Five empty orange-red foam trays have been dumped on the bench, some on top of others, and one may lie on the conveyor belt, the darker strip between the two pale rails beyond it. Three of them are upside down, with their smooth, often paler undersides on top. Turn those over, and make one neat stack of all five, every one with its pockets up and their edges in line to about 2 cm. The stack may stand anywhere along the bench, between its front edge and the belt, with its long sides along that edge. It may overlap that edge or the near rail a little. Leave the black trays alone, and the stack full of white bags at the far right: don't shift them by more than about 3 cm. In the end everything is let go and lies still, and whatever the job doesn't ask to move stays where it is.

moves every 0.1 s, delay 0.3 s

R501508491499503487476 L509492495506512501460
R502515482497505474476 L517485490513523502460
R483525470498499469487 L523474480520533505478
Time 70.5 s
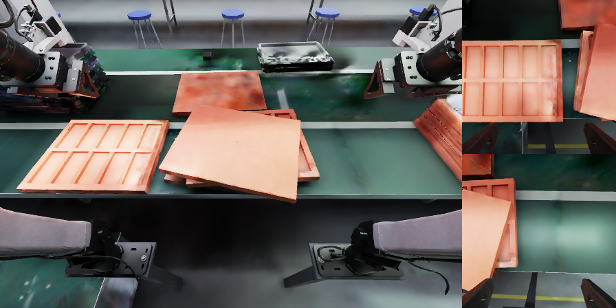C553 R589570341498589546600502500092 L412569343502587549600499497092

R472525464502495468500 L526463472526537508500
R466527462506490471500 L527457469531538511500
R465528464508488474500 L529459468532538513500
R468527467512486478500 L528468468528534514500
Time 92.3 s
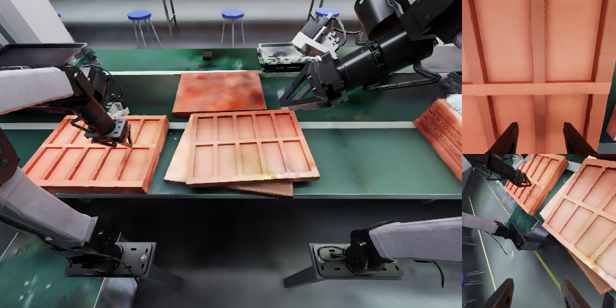C553 R527564326422562509555562556051 L416622350501599515600500496049

L575494500496490502500
L574494500497490502500
L572494499499489503500
L571494499501489504500
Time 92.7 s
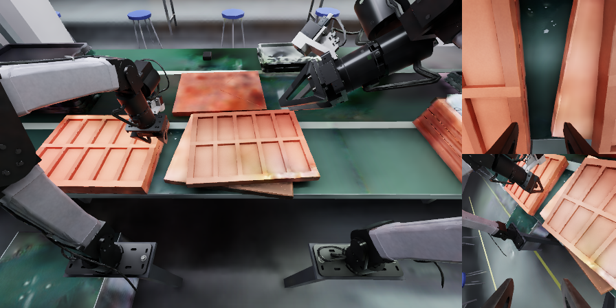C553 R527564326422562509556562555051 L445620352501599512600499495049

L570494501505488505500
L570493504508488505500
L572493506512489502500
L574494508514489499500
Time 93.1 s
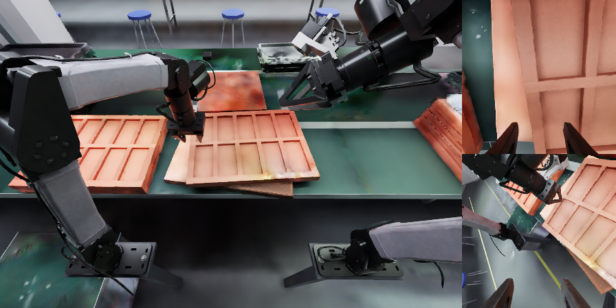C553 R527564326422562509556562555051 L473620353501599512600499497049

L555505501510492500500
L538515497507494502500
L514513499504494503500
L505504504504495502500
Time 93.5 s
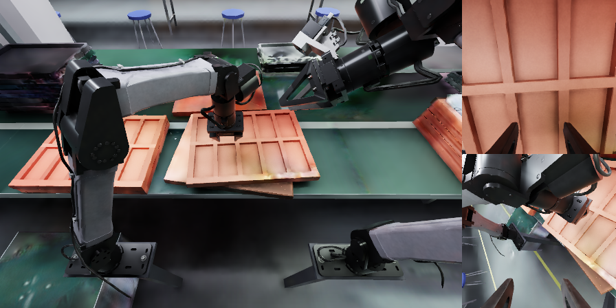C553 R527564326422562510556562555051 L500620353502598521600498500049

L500495509505495500500
L500492509505496500500
L500493509504497500500
L500493508504498500500
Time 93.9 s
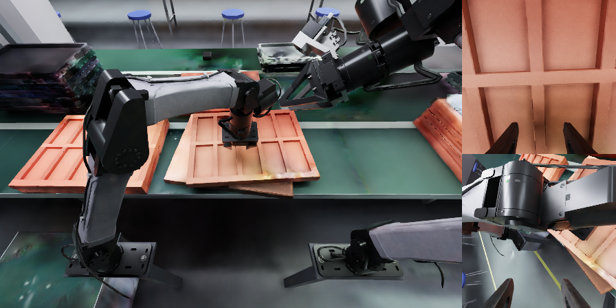C553 R527564326422562510556562555051 L507626350499598521600500502049

L500494507504498500500
L499496504
L499497503
L500498502
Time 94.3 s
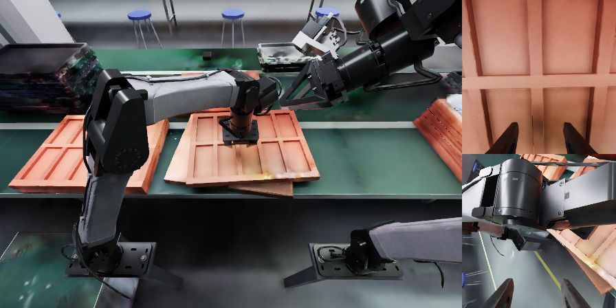C553 R527564326422562510556562555051 L507625351499597524600500504049

L501498501
hold
hold
hold
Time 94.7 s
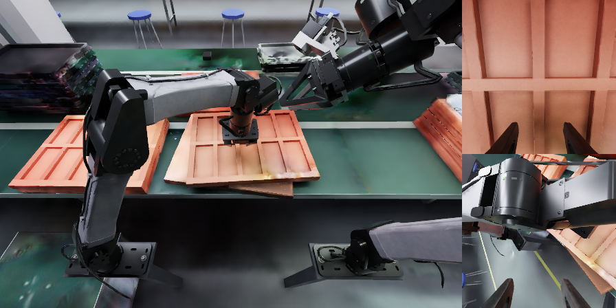C553 R527564326422562510556562555051 L507624352498597526600500505049

hold
L500508500
L499516500
L498522499
L496527498
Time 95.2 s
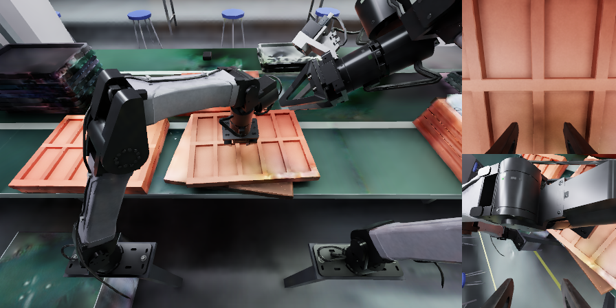C553 R527564326422562510556562555051 L507624352499597526600500505049

L497522498
L498519499
L497516498
L496515498
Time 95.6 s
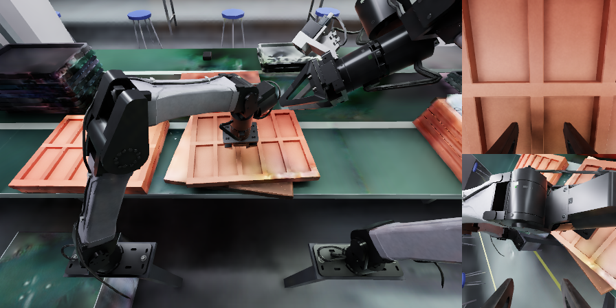C553 R527564326422562510556562555051 L507628352500596527600499505049

L495514497
L495513496498499502500
L494513496498499503500
L493513495498500503500
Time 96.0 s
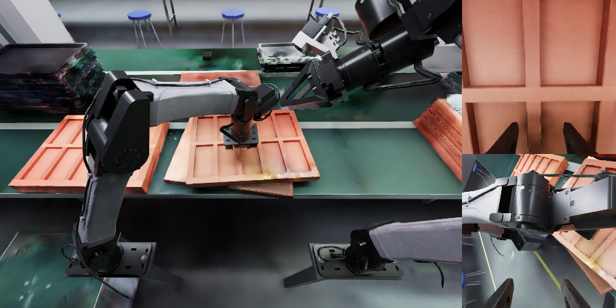C553 R527564326422562510556562555051 L508630353501596528600498505049

L494512495498500503500
L495510496498500503500
L498505498499500501477
L498504499499500501477
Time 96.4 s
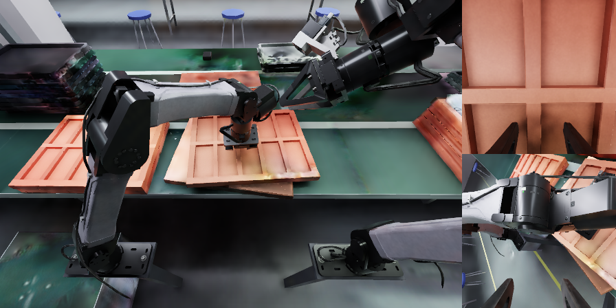C553 R527564326422562510556562555051 L508631353500596528600498505049

L499503499499500501489
L499501499
hold
hold
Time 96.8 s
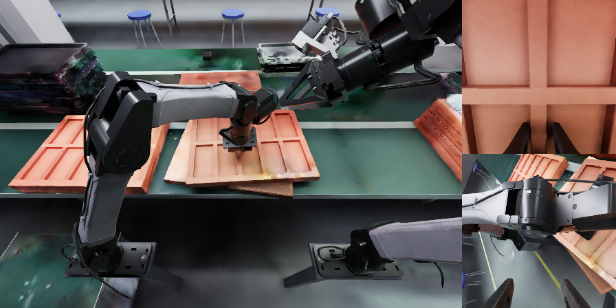C553 R527564326422561510556562555051 L507633352499596527600499505026

L499500500500500500473
L500500500500500500473
L501500499500500499486
L501500499500500499486
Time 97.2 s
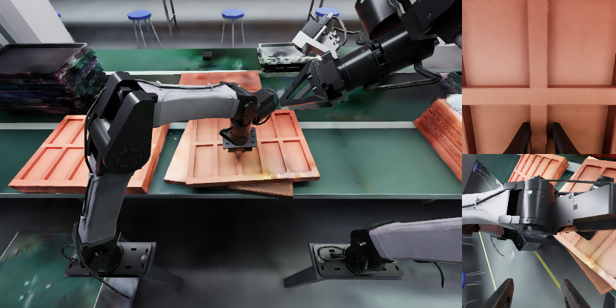C553 R527564326422561510555562555051 L506633352498596527600500506020

L501500499500500499486
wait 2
R504513520500505492469 L493484493497500503490
R508527539499511484469 L484467487494500506490
R509540559497517478485 L483450496495504503490
R509550571495520474500 L483437506497509499490
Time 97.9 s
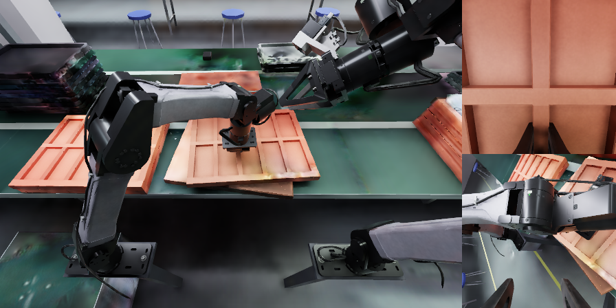C553 R527564326422561510555562555051 L506633352498596527600500506014

R508552574495521474500 L465443515497511497490
R508551574497522474500 L445449518495512498490
R509551573499522474500 L429456514494512499490
R509551572500523474500 L423461509494513499490
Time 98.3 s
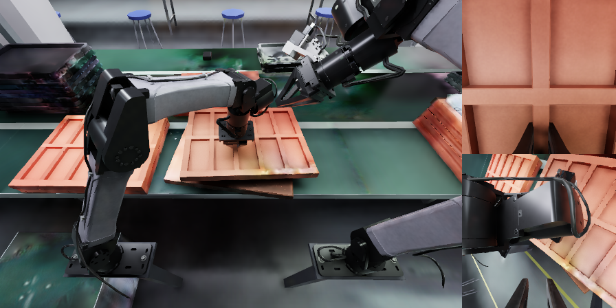C553 R528574340434574514571554545020 L502626353496597522600504504015

R510553571500523475500 L425466503494513498490
R511555570501524475500 L429468501495513497490
R512554570503525475500 L431470500498512496490
R513554569505525475500 L430471499499510496490
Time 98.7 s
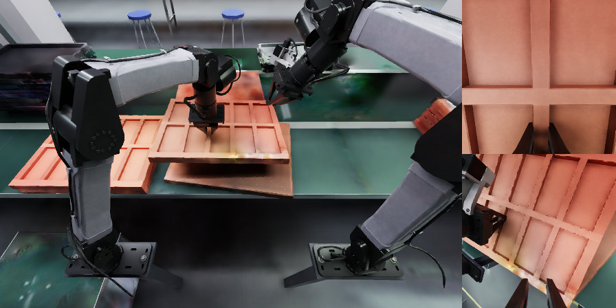C553 R528590360455587520587539529020 L479619362495599515600505500015

R512552571507526477500 L430471496501509495490
R512551571510527478500 L431472497503508495490
R509550567511525481500 L432474493504508495490
R506550561511523483500 L434475493505508495490
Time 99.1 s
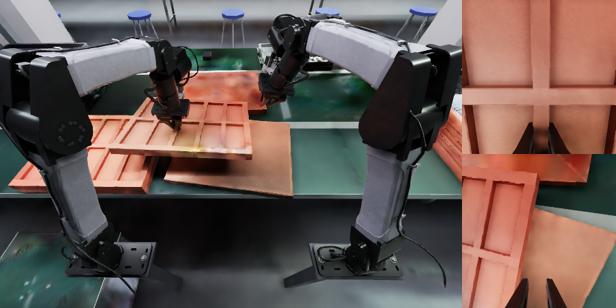C553 R528606380476593527597521511020 L452616364495599509600505497015

R506550542507517486500 L436477492508509495490
R507550525504513488500 L436479493509509495490
R509536511501509490500 L436480493512509495490
R509523507502507491500 L437479497516510495490
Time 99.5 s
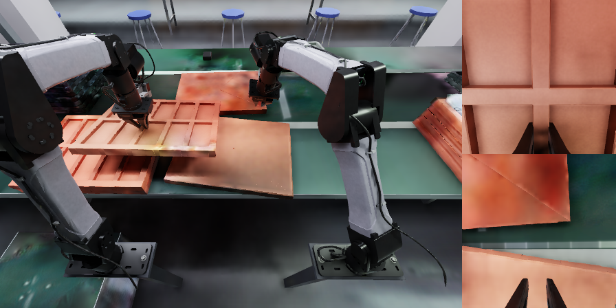C553 R527620399494593537599509493020 L425615362496600507600504499015

R509518504501506491500 L435480497519510497490
R509517503501505491500 L434480498521511498490
R509518501500504491500 L436481499522510502490
R509518501500504492500 L439483499523509505490
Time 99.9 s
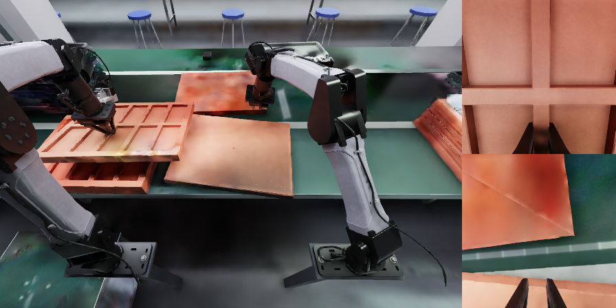C553 R526627403498592539599507488020 L400615357500600509600500501015

R509517500499503492500 L460493500519508505490
R508514500499503494500 L477501501515506503490
R507509499499502495500 L495506502509506501490
R505503499 L507508502506507499490
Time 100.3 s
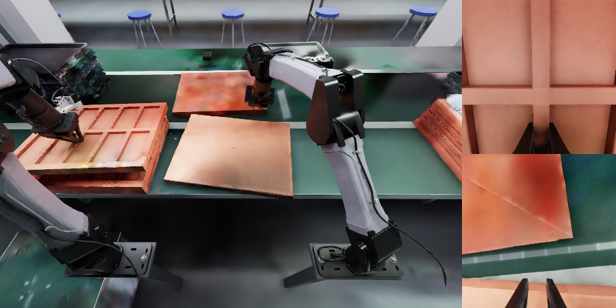C553 R527628404502592540599504486020 L376618351499598519600500503015

R502499499 L507499505506506500490
R501499498 L508496505505506500490
R500499498 L508493505504506500490
R499499498 L508492505503506500490
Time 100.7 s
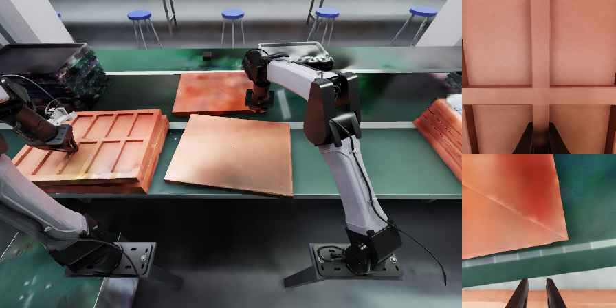C553 R529631404507592539599499484020 L372625348499598522600500503015

R500499498 L508491504503506500490
R500499498 L508491504503506500490
R500499498 L507491504503505500490
L507491503503505500490
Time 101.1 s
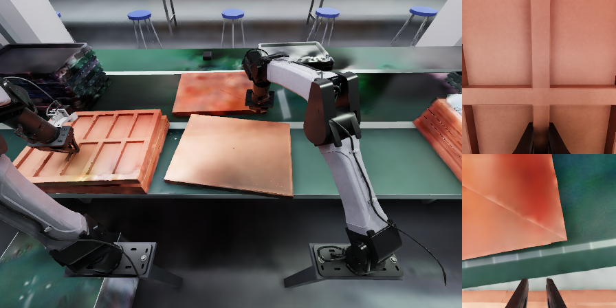C553 R529631404507592540599499484020 L372626348499597523600500503015

L504491502503502499490
L502492501
L500493501
L499496501
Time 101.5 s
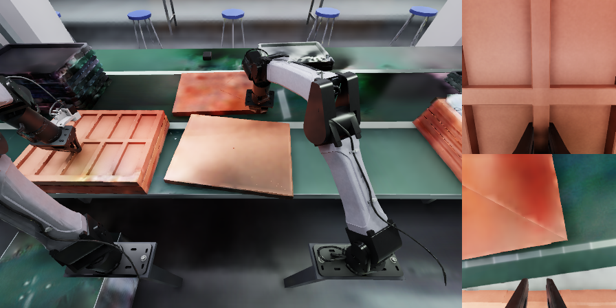C553 R529631404507592540599499484020 L373625349500597524600501497015

L498498501
L498498501
L499498501
L499498501
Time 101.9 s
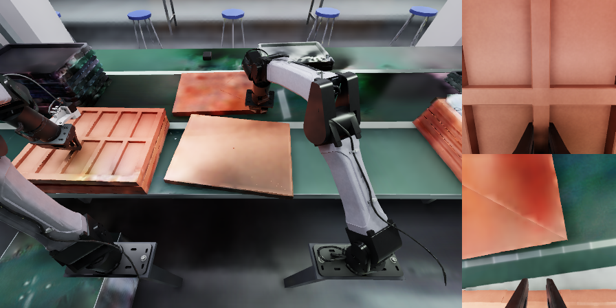C553 R529632404508592539599499484020 L374624349501597526600500496015

L498498502
L498498502
L498498502
L498498502
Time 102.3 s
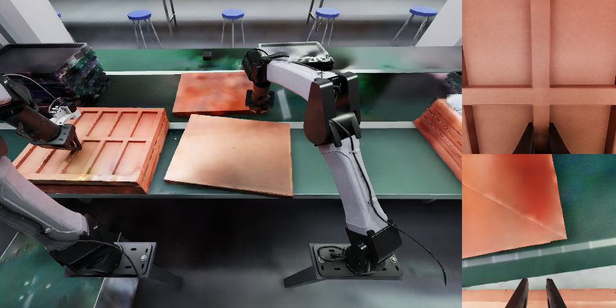C553 R529632404508592539599499484020 L374624349501597526600500496015

L498499502
hold
hold
hold
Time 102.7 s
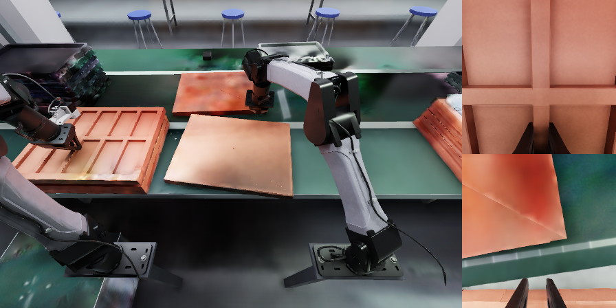C553 R529632404508592539599499484020 L374624349501597526600500497015

hold
R499510500 L499502499
R498521501 L498504499
R497527503 L499508499
R493522509504500503500 L499512498
R491513507506500504500 L500514498
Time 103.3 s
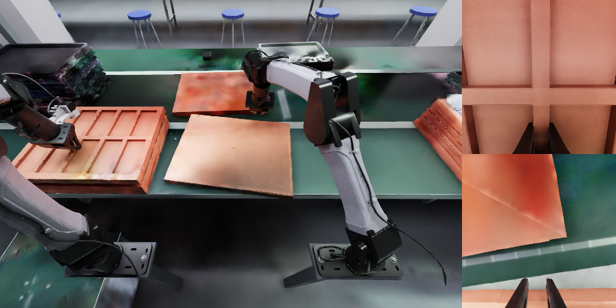C553 R529634402509593537599497484020 L374623350501597526600500497015

R491507500506499503500 L500515498
R490502484503499502500 L500515498
R489499471 L499513499
R487498461 L499512499
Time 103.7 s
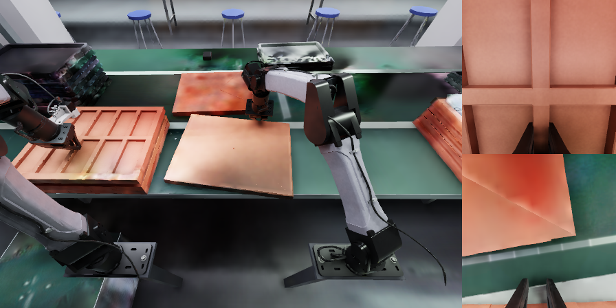C553 R529641402508592538599498484020 L374624350501597526600500498015

R486499452497499500500 L499512499
R488500466 L499512499
R492500481 L500511499
R507484488497502495500 L500508500
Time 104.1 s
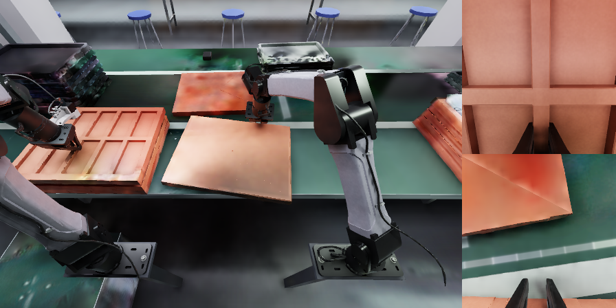C553 R528639395507591542599500484020 L374624349501596526600500498015

R520468484495504489500 L500506500
R516456467498501480540 L500505500499501499526
R509447455503499474540 L500503499499501499526
R501452437506493470528 L508488492496501496520
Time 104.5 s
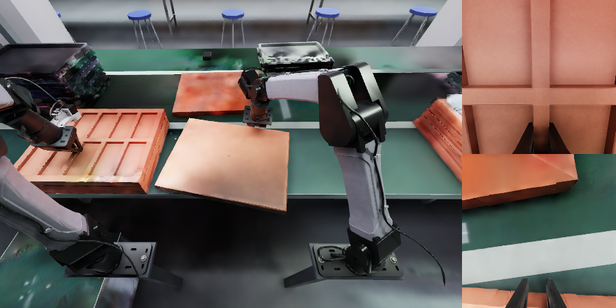C553 R527638389508591540599498484020 L374626349501596526600500498015

R501466424505490468509 L515472484492501493500
R509481419503489467505 L522449488501508496500
R514487423503490469500 L529433493510515499500
R515486426505489473500 L547432483516522501510
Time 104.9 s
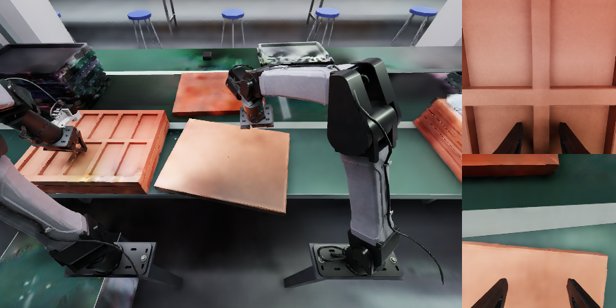C553 R525626373524588540597478491065 L374625350502596527600499498039

R513483427507487477500 L559430475520527503510
R511479429510483481500 L568439466520528503505
R510477431512481483500 L575451461518529501500
R511479432515477484500 L574456462518528501500
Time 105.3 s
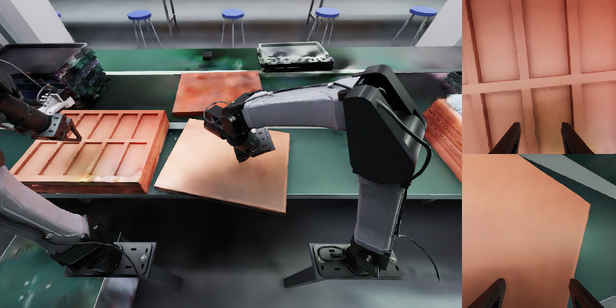C553 R523626344539581544587452509067 L380609348505593537599500486047

R513481434517475484500 L572456464519527502500
R516492439520473480500 L570453465522527503500
R517500446522473477500 L569452465524527503500
R517512462526475472500 L568453464525528503500
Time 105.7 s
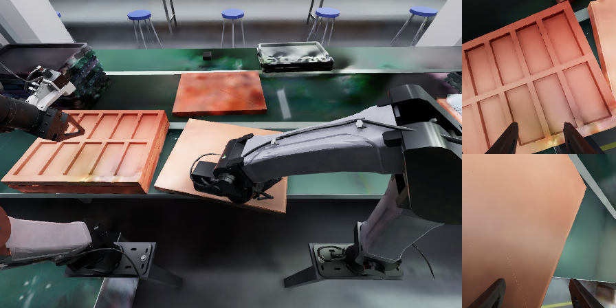C553 R523623317536572560574439528067 L400591339513582556592512462049

R516521475529478467500 L568455464526530504500
R515526489531481467500 L563460464525529504500
R512524496530482470500 L557463464524527504500
R512518506525485474500 L545472468519522503500
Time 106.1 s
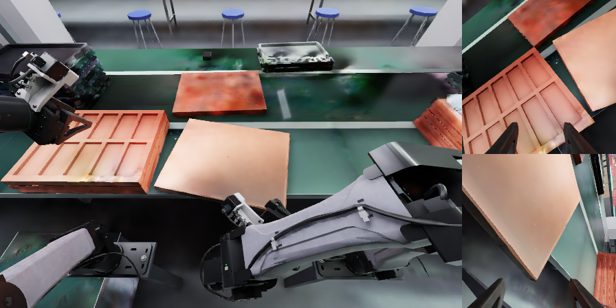C553 R526628296527553580548420537067 L419574330525564572578531446049

R514514512520488476500 L535478473515517503500
R508502512514492483500 L520487484509510502500
R503494509510494489500 L511491491507506502500
R498489506506495493500 L504493495505502502500
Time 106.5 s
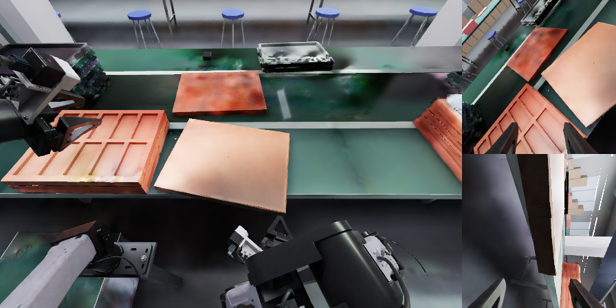C553 R531641293525524594516403520067 L436562320542547578560549437049

R498488505506496492500 L503494496505501502500
R499489505505496491500 L502494496505501502500
R500489505505497491500 L502494496504501502500
R500490504504497492500 L501496497503500501500
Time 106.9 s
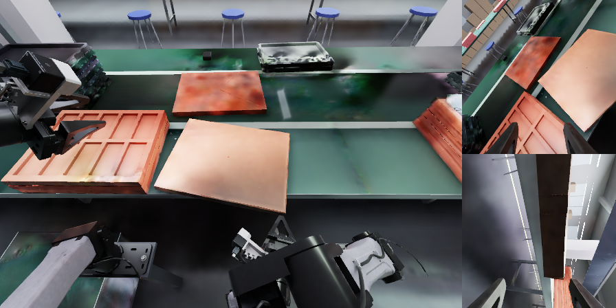C553 R533643294523517596511402515067 L439561318547545576556552435049

R501492503503498493500 L501497498
R501494502502499495500 L500498499
R502496501501500496500
R502498501
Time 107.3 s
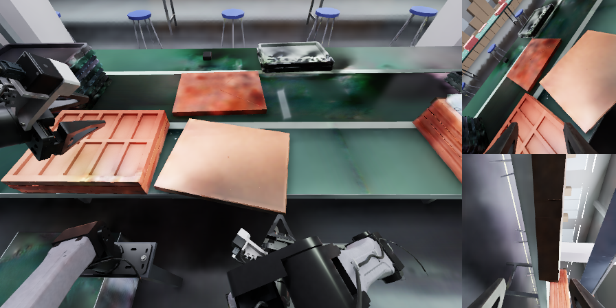C553 R532641295521513597507401512067 L440560317547543577555554436049

hold
hold
hold
hold
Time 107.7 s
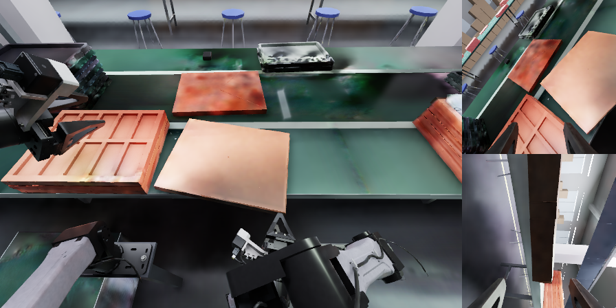C553 R532640295520511597503401511067 L440560317547542577555555437049

R491502499494501502500
R480503497488502503500
R484503509489502504500
R487503519491501507500
R495504529494500507500
R498505532497498506500
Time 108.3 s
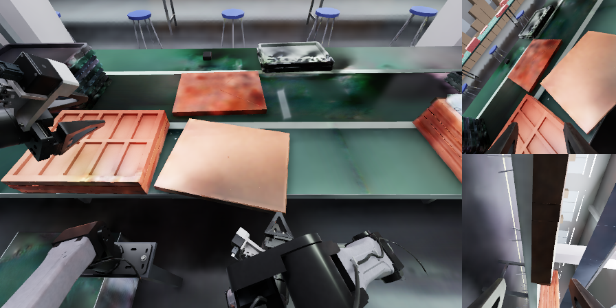C553 R531640296522513597499401514067 L440560317547542577555555437049

R494504527498496507500
R488504521499495509500
R483502512499494510500
R483501505500494510500
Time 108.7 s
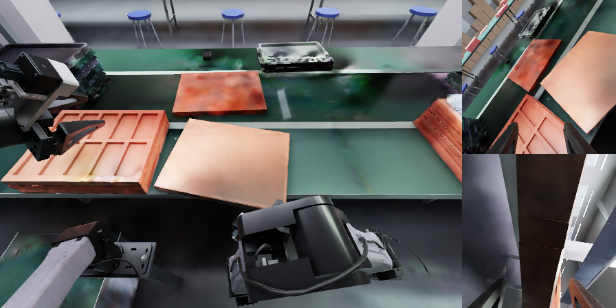C553 R534640305528518594498402519067 L440560317547542577555555437049

R483501502500495510500
R485500500500496510500
R486500500500497510500
R487499500501498510500
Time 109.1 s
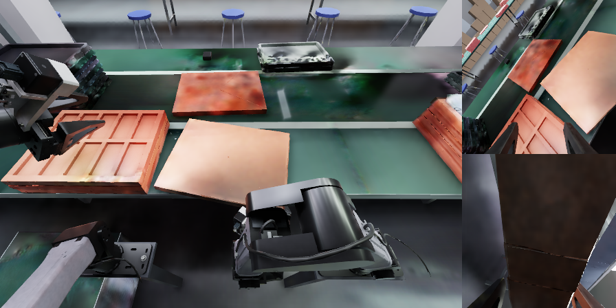C553 R534641309526519595497402521067 L440560317547542577555555437049

R488499500501498508500
R492500500501499506500
R493501500500499505500
R495500500500499503500
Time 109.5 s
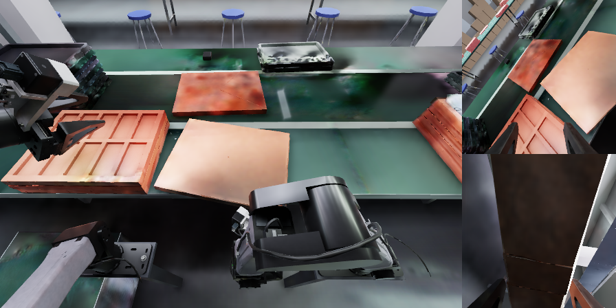C553 R533641309523520595501402521067 L440560317547542577555555437049

R497500500
hold
hold
hold
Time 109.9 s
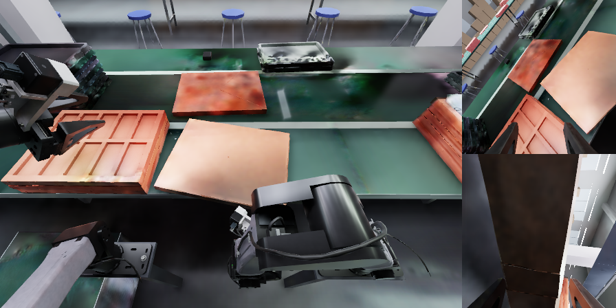C553 R531641309521521595505402521067 L440560317547542577555555437049

R500500500500500500460
R500500500500500500460
R500484502502499498460
R499471503503498497468
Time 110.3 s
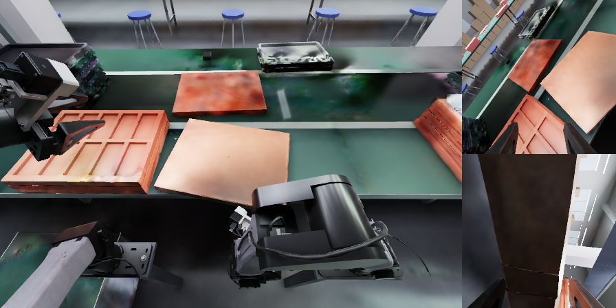C553 R531641309521521595505402521067 L440560317547542577555555437049

R502451504503498494469
R505438505502498490471
R502430507502498496473
R498427508502497501476
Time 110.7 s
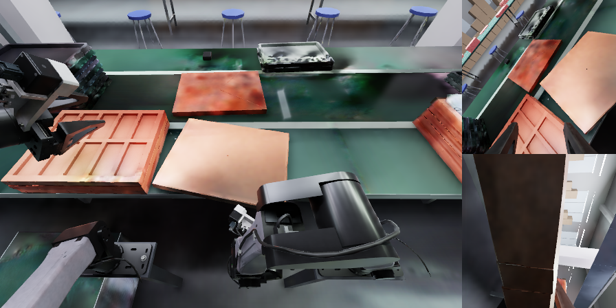C553 R530636310519519596505402518029 L440560317547542577555555437049

R504426514504499512476
R510427519505501520476
R511430517502501528490
R507433512498500534490
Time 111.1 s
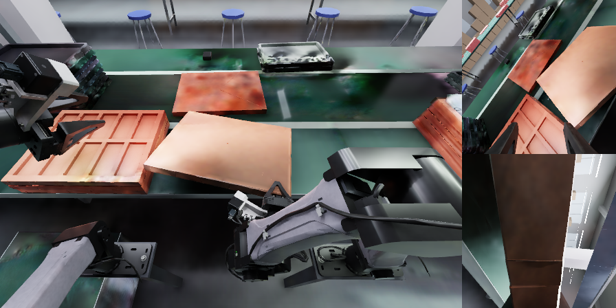C553 R530616311518520596509402519024 L440560317547542577555555437049

R488440502491494539490
R471446495485490542490
R455451488480484541490
R446453484477479541490
